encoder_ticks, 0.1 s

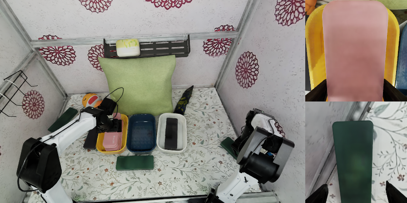R joints -38 106 75 -65 10 112, 226 -524 67, -18 -10 -98, -51 86 1, 85. L joints -23 105 83 -51 -6 -22, 378 158 102, 28 -1 -96, -3 -100 1, 76. Camera -60 -60 832, 65 -2 -76, -6 -100 -3
1614,3250,2903,1310,2165,3322,85,1788,3244,2991,1473,1979,1798,76

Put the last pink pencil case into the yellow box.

1614,3250,2903,1310,2165,3322,86,1787,3246,2993,1469,1967,1791,35
